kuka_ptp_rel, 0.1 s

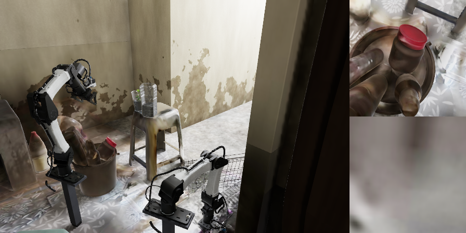R joints -21 176 75 10 -1 86, 279 -404 -12, 0 1 -100, -96 29 0, 25. L joints 13 76 99 -83 6 11, 275 350 661, 51 2 -86, 2 -100 -1, 94. Camera -665 -637 1107, 84 39 -39, 42 -91 0

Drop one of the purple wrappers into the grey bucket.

R: PTP_REL {A1 0.04, A2 -2.76, A3 -2.47, A4 0.04, A5 0.04, A6 -0.37}
R: GRIP(21.4)
